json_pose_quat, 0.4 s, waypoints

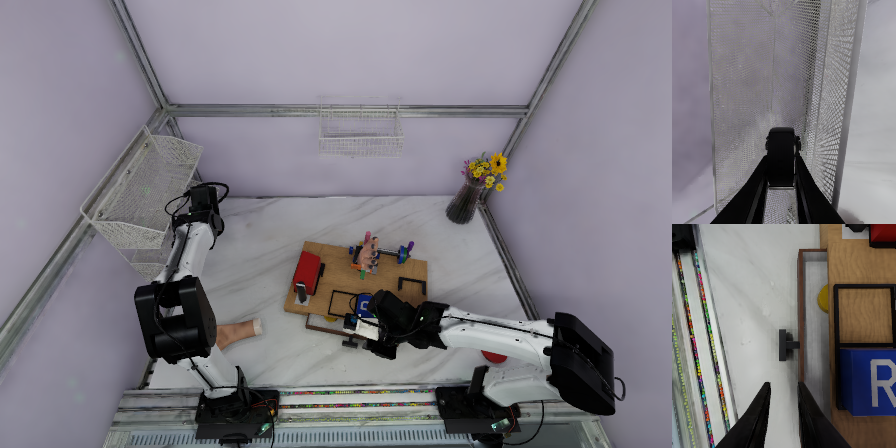R 139 -29 70, 10 45 -89, 97 -22 0, 25. L 401 482 193, 33 65 -68, 5 -73 -68, 26. Camera -119 71 883, 63 -2 -77, -2 -100 1
{"right": {"position": [0.139, -0.029, 0.070], "rotation": [0.149, -0.759, -0.605, -0.187], "gripper": 0.025}, "left": {"position": [0.401, 0.482, 0.193], "rotation": [0.364, -0.916, 0.036, -0.166], "gripper": 0.026}}

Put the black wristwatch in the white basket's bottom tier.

{"left": {"position": [0.402, 0.483, 0.199], "rotation": [0.370, -0.911, 0.032, -0.177], "gripper": 0.021}}
